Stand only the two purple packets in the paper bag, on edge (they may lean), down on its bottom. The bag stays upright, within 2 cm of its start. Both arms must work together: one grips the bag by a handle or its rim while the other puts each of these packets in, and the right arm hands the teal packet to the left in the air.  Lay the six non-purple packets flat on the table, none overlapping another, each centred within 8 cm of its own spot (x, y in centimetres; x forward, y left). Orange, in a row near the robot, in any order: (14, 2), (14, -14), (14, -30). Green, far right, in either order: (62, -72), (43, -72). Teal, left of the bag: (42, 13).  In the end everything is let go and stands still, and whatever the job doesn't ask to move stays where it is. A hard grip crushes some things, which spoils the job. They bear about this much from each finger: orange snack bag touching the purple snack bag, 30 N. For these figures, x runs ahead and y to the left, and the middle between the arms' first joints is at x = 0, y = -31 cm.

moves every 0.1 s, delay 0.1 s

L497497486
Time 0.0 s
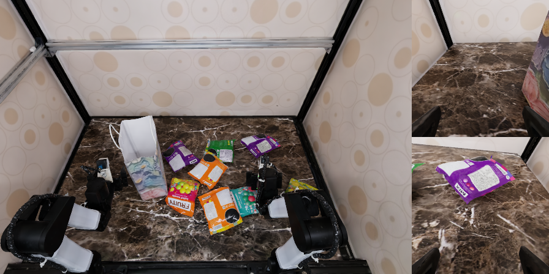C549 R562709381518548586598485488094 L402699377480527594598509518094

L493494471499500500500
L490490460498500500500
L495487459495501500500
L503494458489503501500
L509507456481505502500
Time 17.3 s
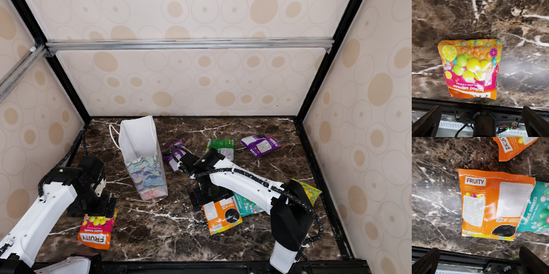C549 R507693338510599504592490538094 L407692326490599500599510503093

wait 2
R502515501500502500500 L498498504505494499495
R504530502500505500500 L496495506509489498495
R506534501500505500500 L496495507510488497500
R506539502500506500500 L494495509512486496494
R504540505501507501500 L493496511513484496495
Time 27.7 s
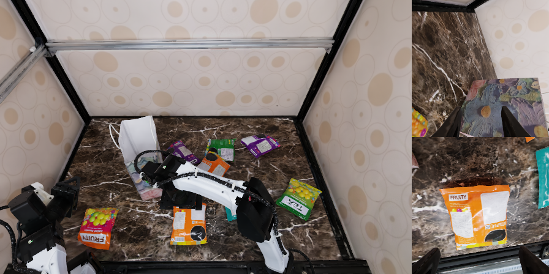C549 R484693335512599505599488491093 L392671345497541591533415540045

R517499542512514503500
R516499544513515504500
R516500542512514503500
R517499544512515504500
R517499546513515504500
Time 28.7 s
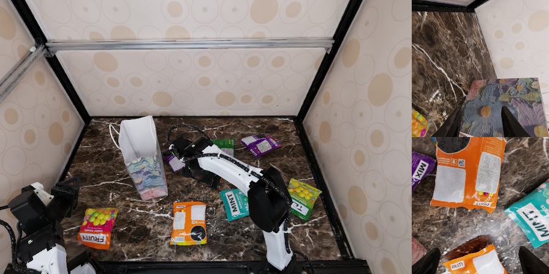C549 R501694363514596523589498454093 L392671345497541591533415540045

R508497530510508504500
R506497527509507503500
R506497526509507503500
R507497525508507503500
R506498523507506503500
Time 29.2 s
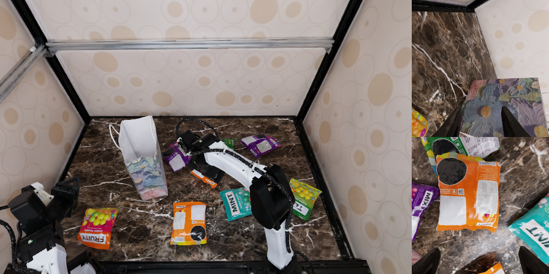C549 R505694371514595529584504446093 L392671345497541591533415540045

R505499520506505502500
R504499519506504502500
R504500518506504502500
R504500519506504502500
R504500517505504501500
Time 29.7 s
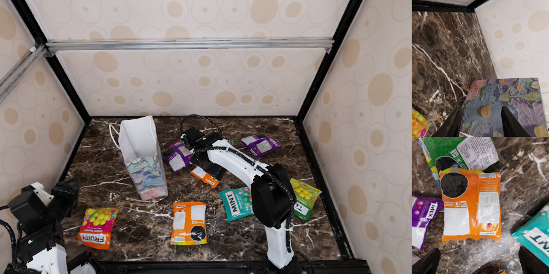C549 R507694375514594532581508442093 L392671345497541591533415540045

R502500515505503501500
R501500513504502501500
R500500512504502501500
R500500511503502501500
R500500510503501501500
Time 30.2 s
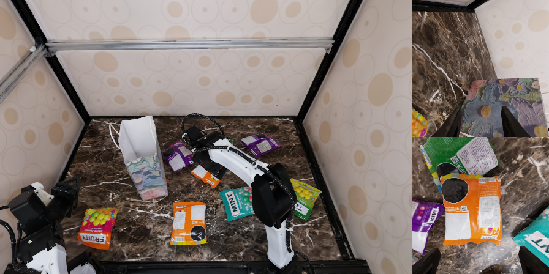C549 R507694377514593534580509441093 L392671345497541591533415540045

R500500510503501501500
R500501509503501500500
R499501507
R499502504
R499502502
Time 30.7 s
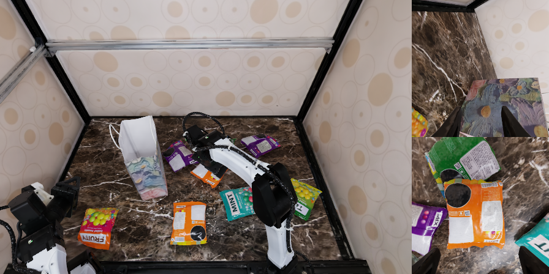C549 R508693379514592536579512440093 L392671345497541591533415540045

R499503501
R499502501
hold
hold
hold
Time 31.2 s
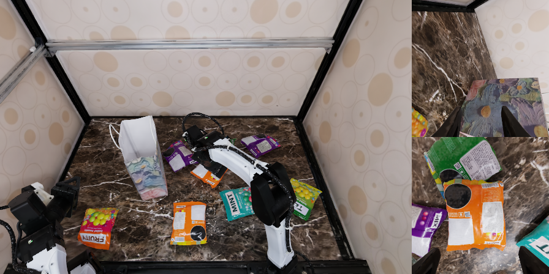C549 R508694379514592536579511440093 L392671345497541591533415540045

hold
hold
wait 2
R508512503500497500500
R516524507500495500500
R517528507499494500500
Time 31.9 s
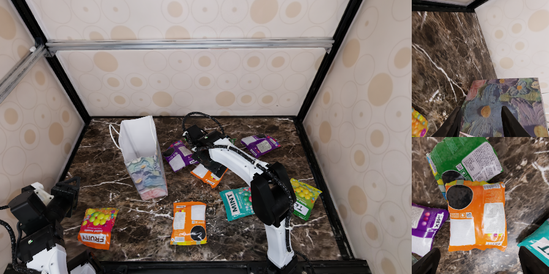C549 R508696380514592536580511440093 L392671345497541591533415540045

R510528507500495502500
R498523509502495504500
R494526507502495504500
R494523504501496503500
R494524503500497503500
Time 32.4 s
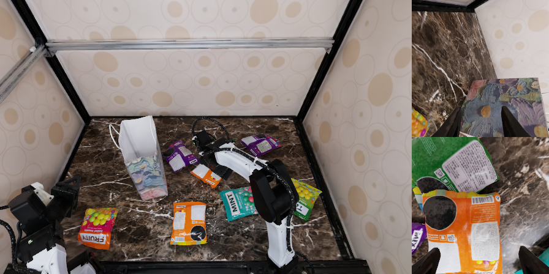C549 R514706383515592537581510442093 L392671345497541591533415540045

R496522503499498503500
R497521502499498502500
R498519501499498502500
R498518500498498502500
R498517500498498502500
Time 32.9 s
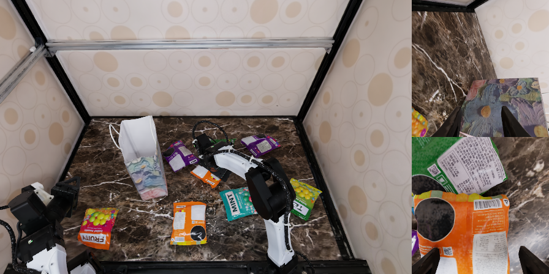C549 R513711385514591538581511443093 L392671345497541591533415540045

R499517500498498502500
R498515498498498502500
R498514496498498502495
R497513495497498502495
R498513495497498501493
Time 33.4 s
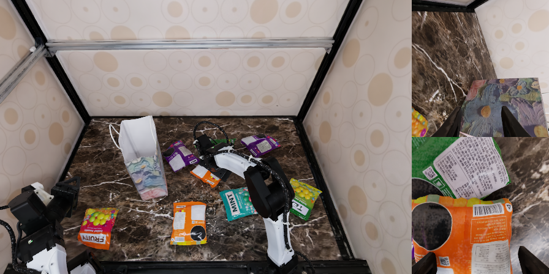C549 R514713386513591539581513443090 L392671345497541591533415540045

R498513494497498501493
R498513494497498501493
R498512494497498501493
R499512493497498501493
R499512493496498501493
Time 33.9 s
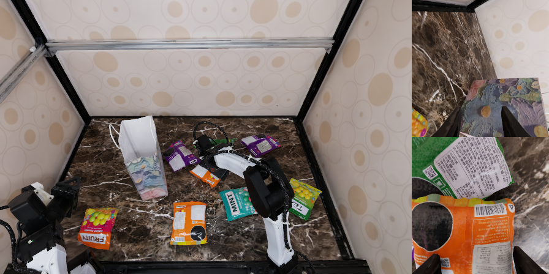C549 R513714387513591539581513443078 L392671345497541591533415540045

R499511493497498501493
R499508495497498501493
R499507495498498501493
R499506496498499501493
R498506496498499501493
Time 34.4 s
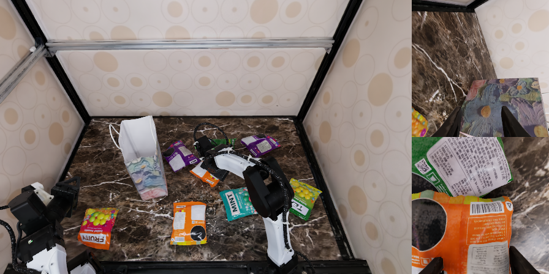C549 R514715386513591539582512444069 L392671345497541591533415540045

R498506496498499501493
R498506496498499501495
R498506496498499501507
R499506496
R499506496
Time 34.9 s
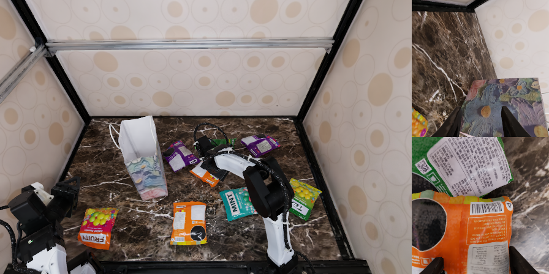C549 R514715386513591539582512444068 L392671345497541591533415540045

R499506496
R498506496
R499506496
R498485494
R498465493
R497445491
R497428491
R493429483502498502500
R488439470503495501500
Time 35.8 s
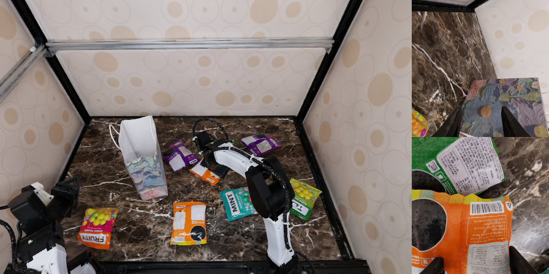C549 R513707384513593534583509444068 L392671345497541591533415540045

R487454461501493500500
R485468457500492500500
R488477456500493500500
R488480456500493500500
R485478457502493501500
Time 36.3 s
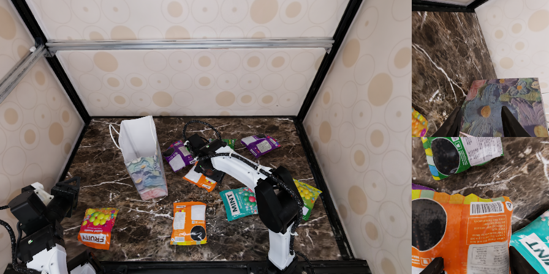C549 R507698370511594533589506455068 L392671345497541591533415540045

R483477458503493502500
R484478458503493502500
R484478459502493502500
R484479460502493502500
R484480461502493502500
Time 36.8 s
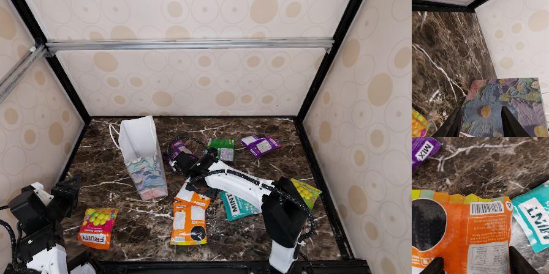C549 R499696352507594532595504468068 L392671345497541591533415540045

R483482460502493502500
R481482461502492502500
R480483462502492502500
R476483467503492503500
R472482472503492503500
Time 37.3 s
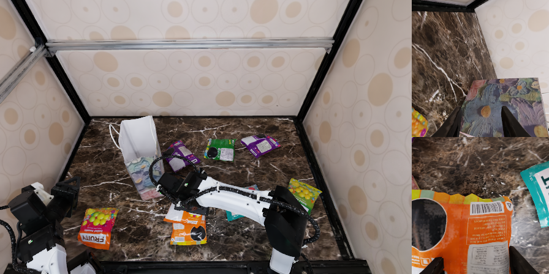C549 R490696336503595532599502484068 L392671345497541591533415540044

R467482476503492504500
R460484483504492504500
R458488487504493504500
R457490490504494504500
R456490496504495505500
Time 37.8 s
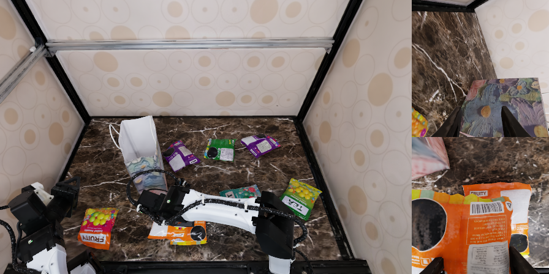C549 R476695326497595532600504498068 L392671345497541591533415540044

R454490500505496506500
R453490503505497506500
R455498506505499506500
R458506508505500506500
R467507509505501506500
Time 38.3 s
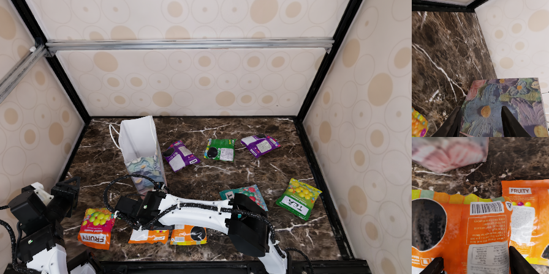C549 R459699325492594533600507503068 L392671345497541591533415540044

R477514508505501505500
R483517508505501506500
R487515507505501506500
R491518506505501505500
R491518507505501504500
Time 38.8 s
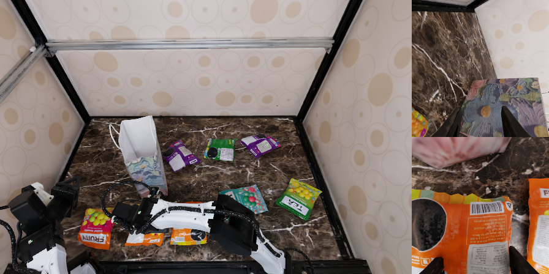C549 R454711326491594533600508503068 L392671345497541591533415540044

R490508507505501505500
R490498507505501505500
R495498505504501503500
R498497504503501501500
R499497503
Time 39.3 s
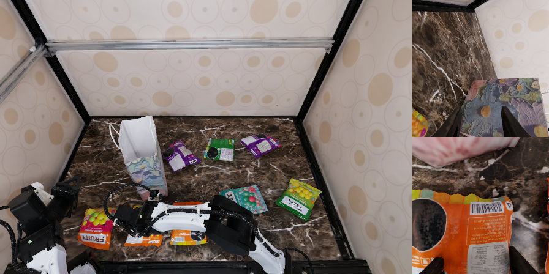C549 R452715327488593535599512503068 L392671345497541591533415540044

R499497503
R500497503
R500497502502501500526
R499497502502501500526
R499498501501500500516
R499498500
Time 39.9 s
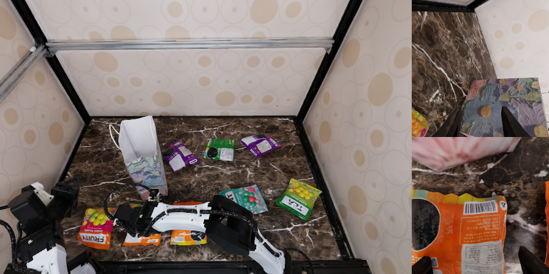C549 R452715328488592537599511503092 L392671345497541591533415540044

R499498500
R499498500
R500477495
R502455491
R503436488
R507424487
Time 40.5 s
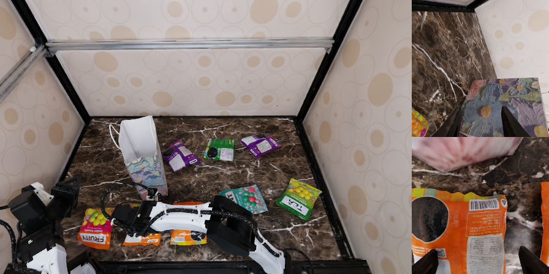C549 R451711327489592537599511504093 L392671345497541591533415540044

R511439490
R514459494
R516481496
R512490497
R508490498
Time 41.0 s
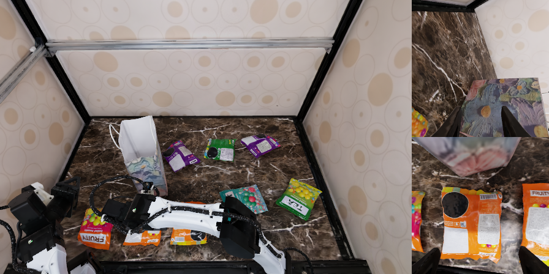C549 R451696325488592537599511504093 L392671345497541591533415540044

R505490499
R502490499
R501492500
R500497500
hold
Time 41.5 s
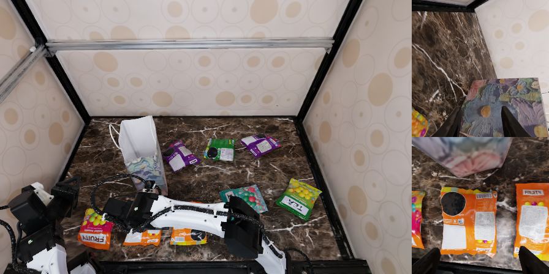C549 R453693324488592537599512503093 L392671345497541591533415540044

R500503500
R500503500
R500503500
R500503500
R499503500
R499503499
R499503499
R499503499
R512503503499493496500
R524502505499485493500
R533500506499478491500
R534490510500475492500
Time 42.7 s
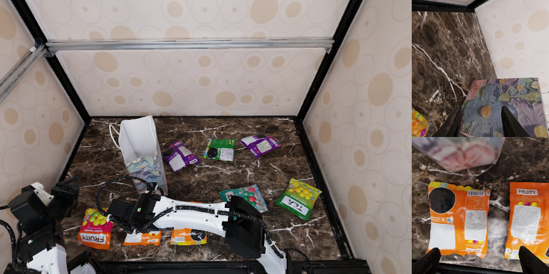C549 R458696324492593535599505510093 L392671345497541591533415540044

R531486511500472494500
R531489510500471493500
R532494509499470492500
R533496509499469492500
R533497508499469493500
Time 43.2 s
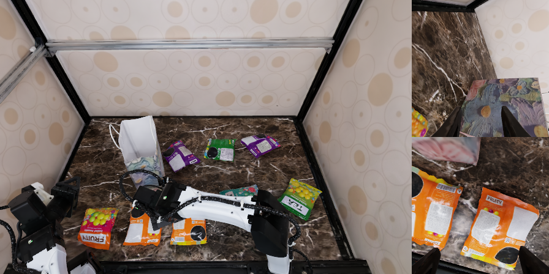C549 R474694329493595531592494538093 L392671345497541591533415540044

R533496508499468493500
R532495508499468493500
R531495508498468493500
R533497508498467493500
R535498507498467493500
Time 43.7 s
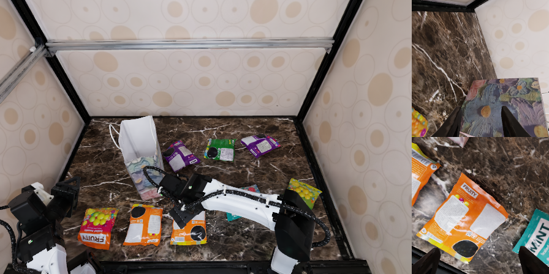C549 R489693333494596526574487566093 L392671345497541591533415540044

R536499506498467493500
R535498506498467494500
R536499505497466494500
R537499505497466493500
R538500503496466493500
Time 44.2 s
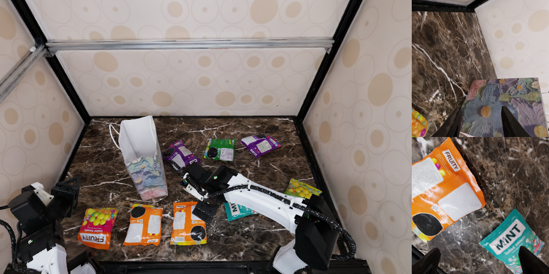C549 R506693337494597522547483587093 L392671345497541591533415540044

R538501502496466493500
R539501501496465493500
R539501501495465493500
R536501501495466493500
R531502499495469494500
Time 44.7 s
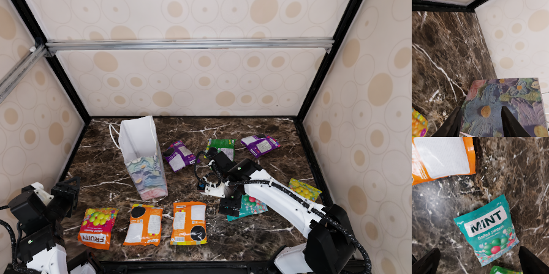C549 R522692341496598518514483598093 L392671345497541591533415540044

R525503497495472495500
R515502495496479497500
R512501495496482498500
R511501495496485499500
R513502495496487499500
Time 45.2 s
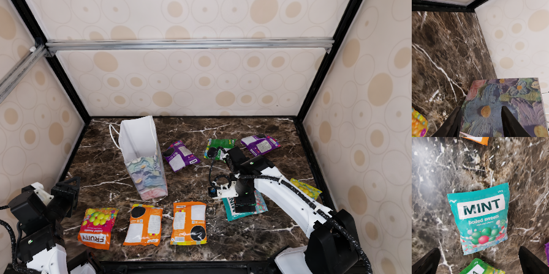C549 R531693343498599515489485598093 L392671345497541591533415540044

R511502495496488499500
R509502494496489499500
R508501494495490499500
R508501494495491499500
R508501494496491500500
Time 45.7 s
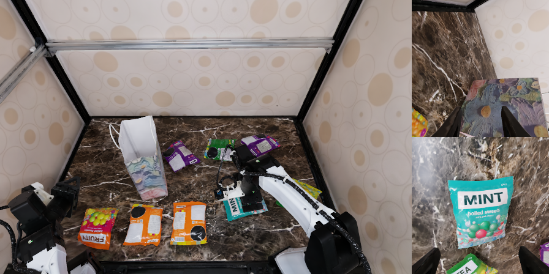C549 R535693343498599514479486597093 L392671345497541591533415540044

R505501495496493500500
R502501494496495500500
R499501494496496501500
R499501494497497501500
R499501494497497501500
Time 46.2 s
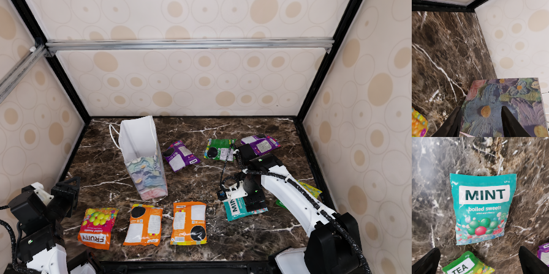C549 R537693343498599513474487596093 L392671345497541591533415540044

R499501494497498501500
R499501495497498501500
R500501496
R500501498
hold
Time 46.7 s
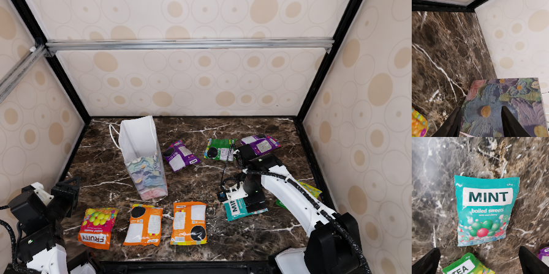C549 R537693342497599511472489595093 L392671345497541591533415540044

hold
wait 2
R503515500500501499500
R505530500
R505532500500502500500
R502530506503502501500
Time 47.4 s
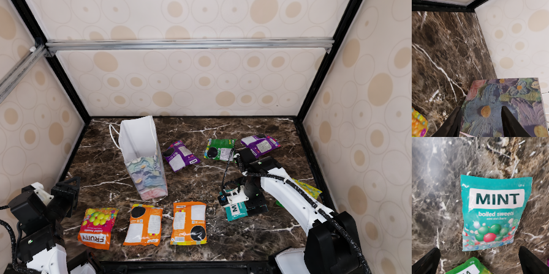C549 R539699339498600507473493596093 L392671345497541591533415540044

R499527511505501501500
R499527510504501501500
R499521510503501501500
R498517511504500501500
R497514511504500501500
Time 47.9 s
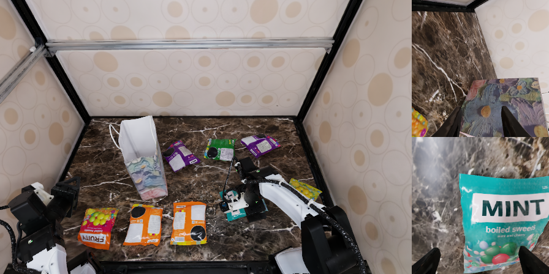C549 R540709339498600507474493596093 L392671345497541591533415540044

R497515508
R498513507
R498512507
R498512506
R499513504
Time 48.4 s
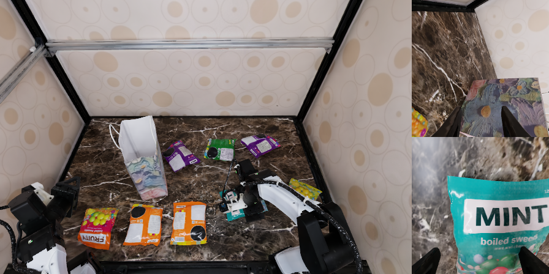C549 R539713341497600509474490596093 L392671345497541591533415540044

R500510503501500500495
R500507503501500500495
R500505503500500500492
R500506502500500500492
R500505501500500500492
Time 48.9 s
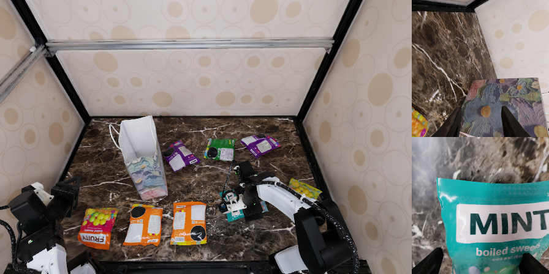C549 R539716342497599510474489596085 L392671345497541591533415540044

R500504500500500500492
R500503500499500499492
R500503499499500499492
R500503499499500499492
R500503500499500499492
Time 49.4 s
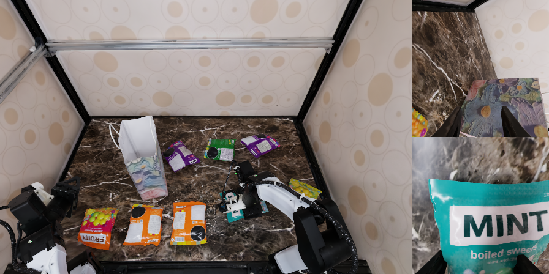C549 R539716342497599511474489596072 L392671345497541591533415540044

R500503499499500499492
R500502499499500499492
R501502499499500500495
R501502499499500499495
R501502499500500499506
